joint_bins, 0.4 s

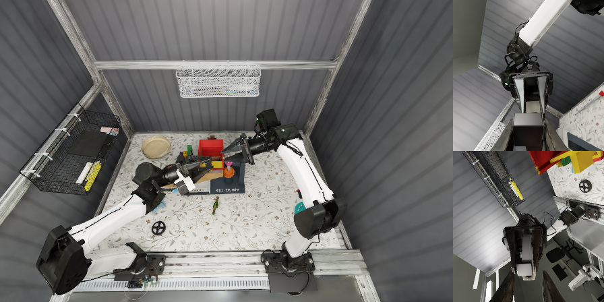R joints 16 95 107 -72 -71 62, 275 -53 379, -14 95 -28, -49 -31 -82, 28. L joints -34 72 45 47 44 48, 237 6 385, 17 -95 25, -41 -30 -86, 27. Camera -119 -55 894, 63 0 -78, -1 -100 -1

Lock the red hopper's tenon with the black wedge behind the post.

132 125 130 137 141 128 80 150 163 170 115 154 91 0
